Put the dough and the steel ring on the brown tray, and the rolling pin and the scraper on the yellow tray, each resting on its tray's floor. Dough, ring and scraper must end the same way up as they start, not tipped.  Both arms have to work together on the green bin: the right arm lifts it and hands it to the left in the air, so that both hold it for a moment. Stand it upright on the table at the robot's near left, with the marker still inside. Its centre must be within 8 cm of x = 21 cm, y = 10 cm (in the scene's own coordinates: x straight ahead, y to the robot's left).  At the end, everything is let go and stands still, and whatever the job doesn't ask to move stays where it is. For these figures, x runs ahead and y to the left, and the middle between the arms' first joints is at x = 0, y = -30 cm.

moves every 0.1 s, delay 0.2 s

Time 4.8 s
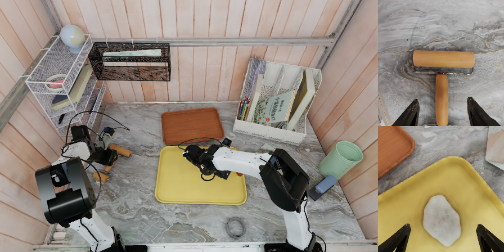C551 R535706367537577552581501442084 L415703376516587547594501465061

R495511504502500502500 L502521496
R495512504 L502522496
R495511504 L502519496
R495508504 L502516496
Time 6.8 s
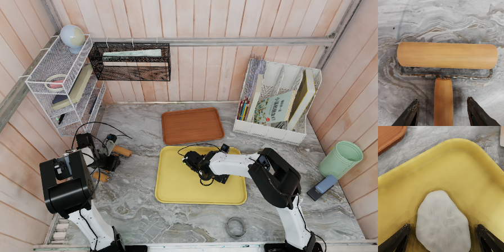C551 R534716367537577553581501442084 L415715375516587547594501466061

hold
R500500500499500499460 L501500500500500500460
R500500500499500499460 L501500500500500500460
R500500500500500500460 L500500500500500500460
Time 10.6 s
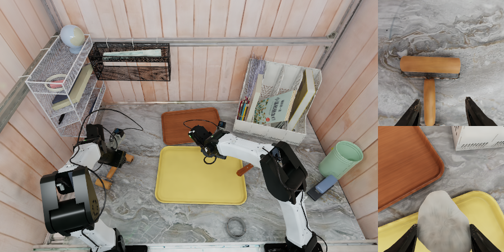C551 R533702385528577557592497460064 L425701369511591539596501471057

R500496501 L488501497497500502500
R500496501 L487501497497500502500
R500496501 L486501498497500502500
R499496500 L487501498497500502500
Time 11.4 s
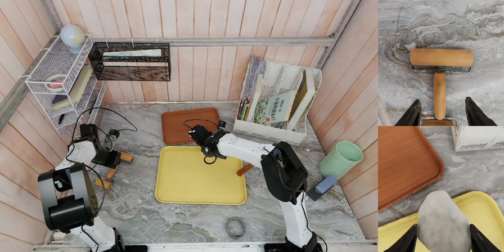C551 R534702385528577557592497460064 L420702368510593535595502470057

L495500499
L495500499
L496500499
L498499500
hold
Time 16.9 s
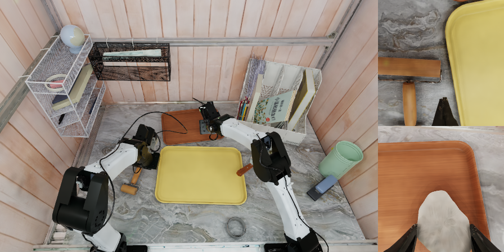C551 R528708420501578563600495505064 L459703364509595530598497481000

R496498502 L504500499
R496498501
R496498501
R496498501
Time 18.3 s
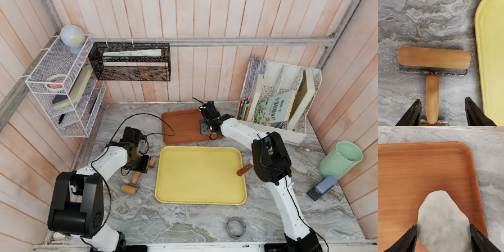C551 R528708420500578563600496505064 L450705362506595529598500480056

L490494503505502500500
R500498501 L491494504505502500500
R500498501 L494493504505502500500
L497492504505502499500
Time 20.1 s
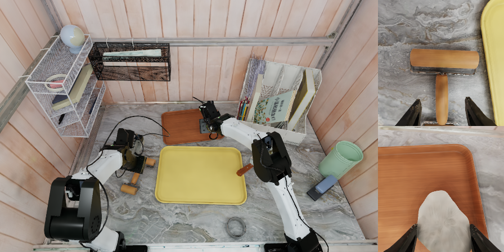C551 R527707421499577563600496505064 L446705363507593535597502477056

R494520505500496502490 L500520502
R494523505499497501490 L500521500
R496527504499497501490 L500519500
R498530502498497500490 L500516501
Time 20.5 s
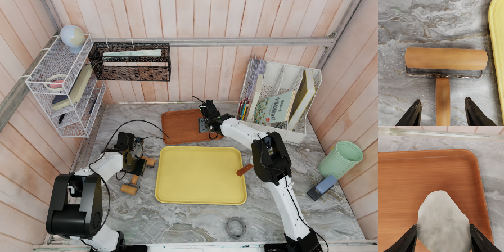C551 R525706422495576565600500508064 L445710363507594535597502477056

R499531501497498499490 L500514501
R501533499497499498490 L500515500
R503536498496499498490 L500516499
R503535498496499498490 L500515499
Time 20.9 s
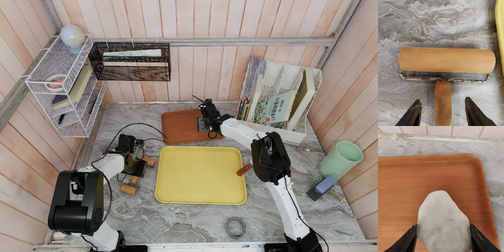C551 R523706423492574566600502510064 L446713363507593535597502476056

R503533497496499498490 L500512499
R504533497496499498490 L500509499
R504533496495499497490 L500508498
R505533496495499497490 L500508497
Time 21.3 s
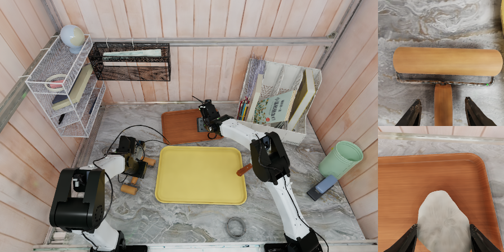C551 R523707424492574567599502510064 L446715364507593536597502476056

R505534495495499497490 L500507497
R505532495495499497490 L500504498
R505529495495499497490 L500502499
R503519496497500498490
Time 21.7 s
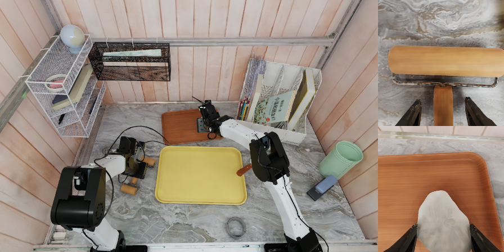C551 R523709424492574566599502510064 L445717363507594534597501476056

R501507499
hold
R500498500
R500498500
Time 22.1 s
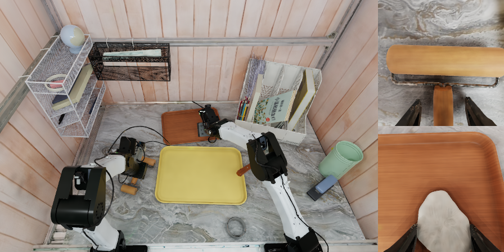C551 R524716423493577563599500511064 L445717363507594534597501476056

R500498500
R500497500
R500498499
R500498500
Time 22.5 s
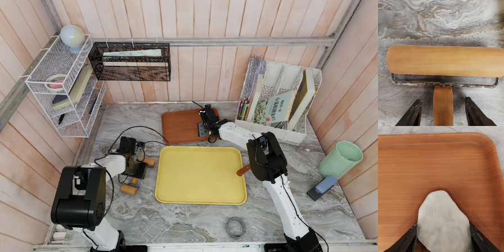C551 R524716423493577564599500511064 L445717363507594534597501476056

R500498500
R500498499
R500498499
R500498499 L500500499499500500460
R500498500 L500500499499500500460
R501498500 L500500499499500500464
R501498500 L499500499499499500478
R501498500 L499500499499500500479
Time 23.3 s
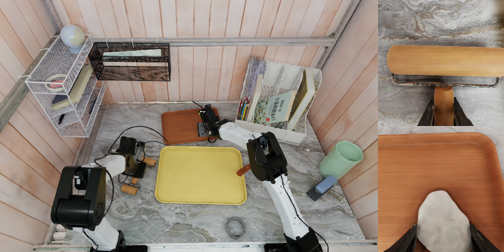C551 R524716423493577564599500511064 L446717363508594534597501476022

R501498500 L499500499499500500479
R501498500
hold
L499497500
L499494500
L500490501
L500488501
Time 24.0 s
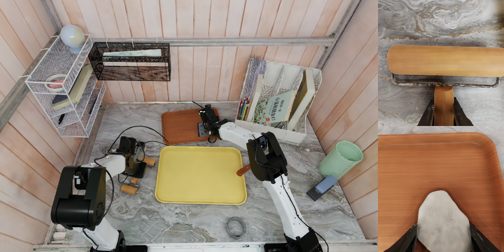C551 R524716423493577564599500511064 L446717363508594533597501476022

L501489502
L501489503
L501490504503499500490
L501490505504499500490
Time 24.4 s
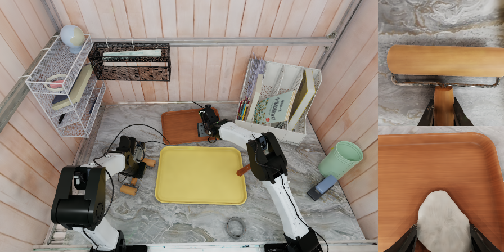C551 R524716423493577564599500510064 L445716362507595530597500476022

L501490505504499500490
L501490505504500500490
L501490505504500500490
L501491506504500500490
L501493506504500500490
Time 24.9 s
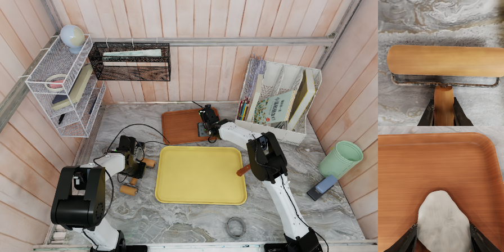C551 R524716423494577564599500510064 L445716361507595530597500476022

L500496505
L500498504
L500498504
L500498504
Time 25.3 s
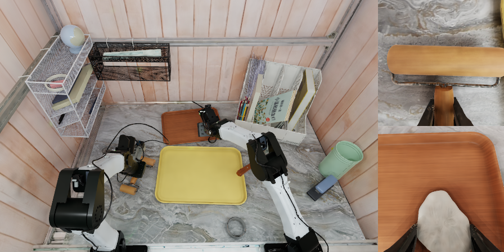C551 R524716423494577564599499510064 L445714362507595532597500476022

L500499503
L500499502
hold
hold
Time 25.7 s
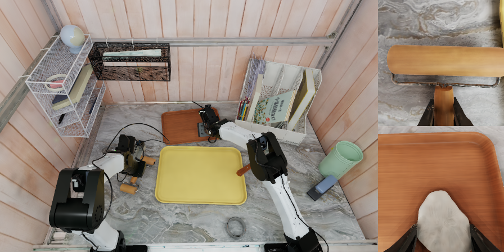C551 R524716423494577564599499510064 L445714363507594533597501476022

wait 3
L501492499
L503482500
L513474501499497500490
L522471501499496500490
L533478499497494499490
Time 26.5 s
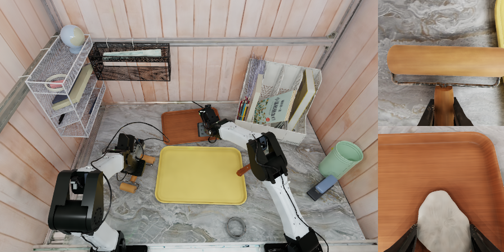C551 R524716423494577564599499510064 L446711364507593535597501477022

L537487495495492499490
L536495495495490500490
L536499496495488500490
L535504498495487501490
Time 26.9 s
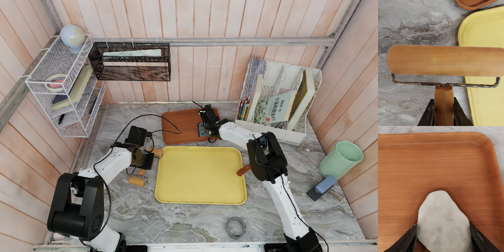C551 R524716423494577564599499510064 L459701366508592538598500479022

L535508500494487501490
L534510500495487502490
L534511501495487502490
L533513501496487502490
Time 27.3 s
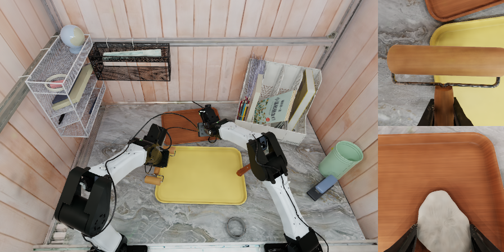C551 R524716423494577564599500510064 L472700366507593537599498486022

L533515501496487503490
L519514499496490503490
L513520499496491504490
L507524499497492504490
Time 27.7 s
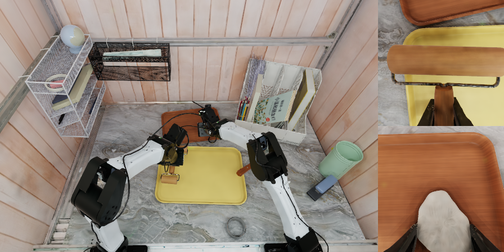C551 R524716423494577564599500510064 L486701367506593537600496494022

L508527500497493504490
L505527499498495504490
L502524501499497503490
L498521502500498503490
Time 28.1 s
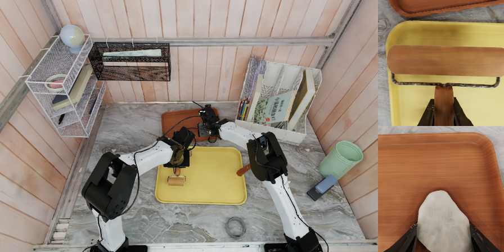C551 R524716423494577564599500510064 L490706367503594534600497500022

L495522500499498504490
L494524497498499505490
L493525496497499505490
L493525495497499505490
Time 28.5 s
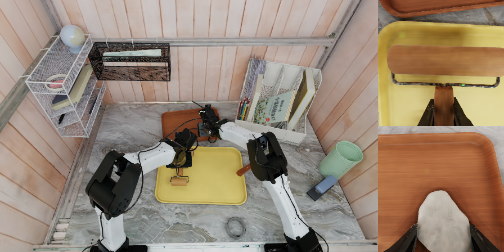C551 R524716423494577564599500510064 L492709368504593536600495502022

L493525495497499505490
L493524495497499505490
L493521495497499505490
L493518495497499505490
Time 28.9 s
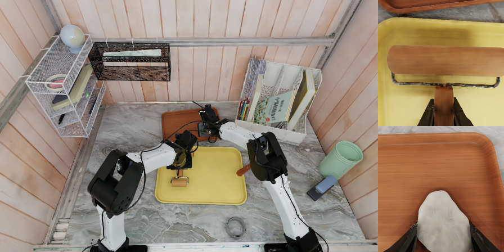C551 R524716423494577564599500510064 L492711368504593536600495502022

L492516495497500505490
L492517494497500505490
L492517494497500505490
L493515494497500505490
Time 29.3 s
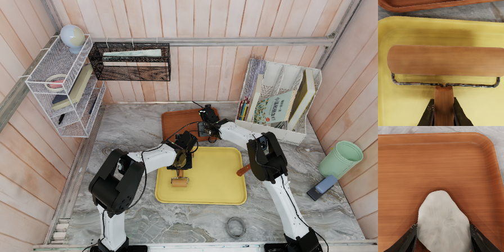C551 R524716423494577564599500510064 L492712369503593536600495502022

L495509496498500504490
L498502499
hold
hold
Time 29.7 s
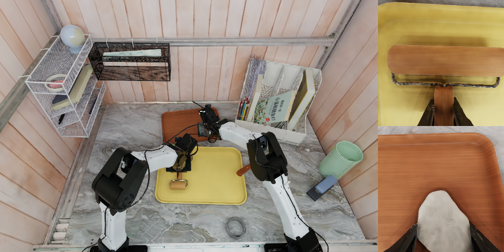C551 R524716423494577564599500510064 L490716368500594534600499503022

hold
hold
hold
hold
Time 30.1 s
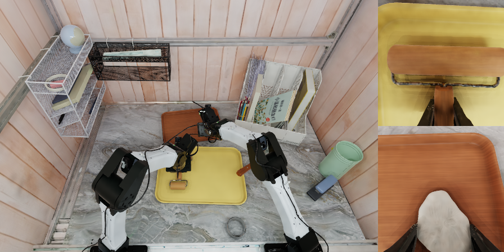C551 R524716423494577564599500510064 L490716367499594534600500503022

hold
hold
R500500500500500500522 L500499500500500499526
R500500500500500500522 L500499500500500499526
R500500500500500500520 L501499500500500499521
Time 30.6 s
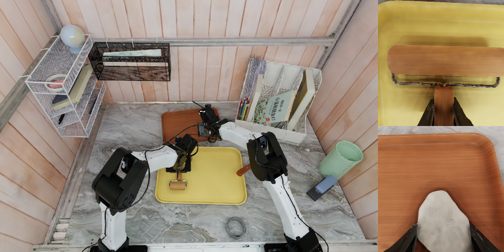C551 R524716423494577564599500510065 L490716367499594534600500503025

hold
R500502499
R500502499
R501502499
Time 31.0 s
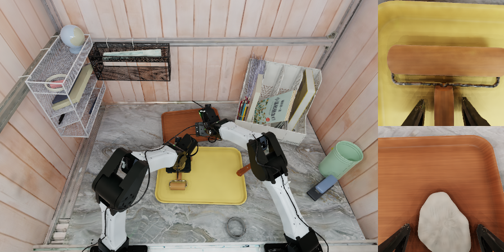C551 R524715423493576564599500510085 L490716367499594534600500503047

R501497499 L501494500
R501492499 L501489500
R500481499 L501480500
R500472499 L501471501
R504461496 L505463495501502499500
R508457491 L509458489502503499500
R516462482 L516465478502506499511
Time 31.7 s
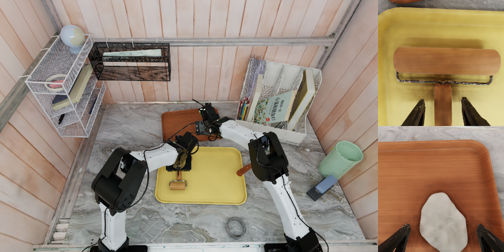C551 R524711423493577564599500510085 L490712368498594534600501503047

R523473474 L521474470502508499511
R530488468496501498494 L523485466502509499513
R532495469496502498494 L522491465502509500507
R531495471497502498494 L520497465502508500511
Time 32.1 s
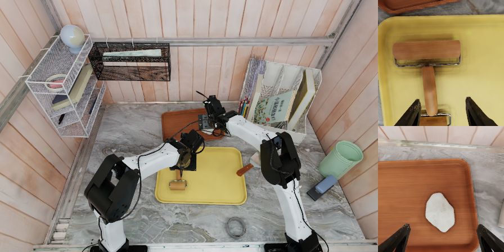C551 R528695418492575566599501510084 L497702362504593536600498494059

R529492473 L520498467502508500507
R528489474 L520497468503507500510
R528489474 L522495470505507499506
R528489474500501500494 L523495470505507498508
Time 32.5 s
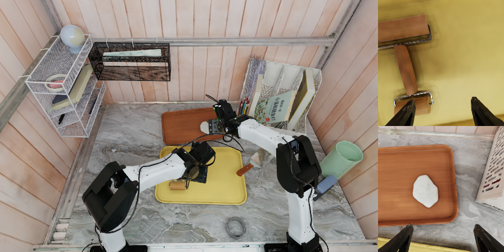C551 R538692407495577564600500508078 L506702350508593535598498482073

R528491474500501500494 L523495471505507498505
R527492473500501499494 L523494473505507498506
R528493473 L524495473506507497500
R528493473 L524495472506507497500
